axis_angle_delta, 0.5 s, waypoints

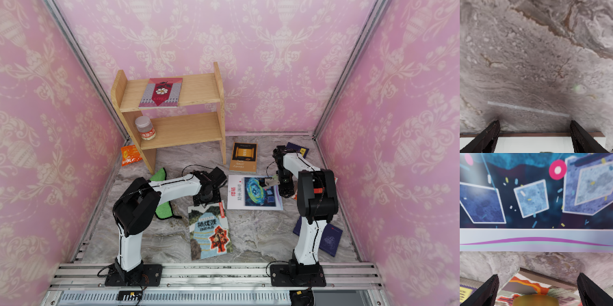R 354 -318 36, -1 -22 -98, 100 -2 -1, 78. L 305 52 14, 22 3 -98, 18 -98 1, 76. Camera -123 -57 885, 64 0 -77, 0 -100 0

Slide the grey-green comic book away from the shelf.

right position: 0.0 0.0 0.0; gripper: 7.8
left position: -7.0 -0.5 -1.5; rotation: 0.08 0.93 -0.37 9.2; gripper: 7.6
